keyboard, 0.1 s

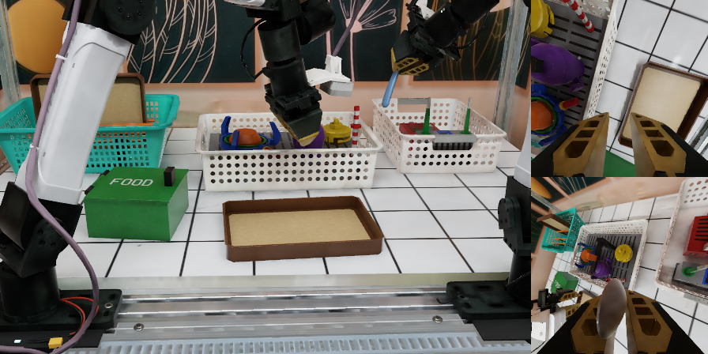R 239 186 996, -55 71 44, 84 45 32, 8. L 58 276 879, 23 96 18, 37 9 -92, 23. Camera 403, 0 37 93, 100 0 0

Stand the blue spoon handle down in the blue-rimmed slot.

R> d23 f1 w11 i3 e2 l5 x8 L> a2 f10 s2 k2 e3 j2 x1
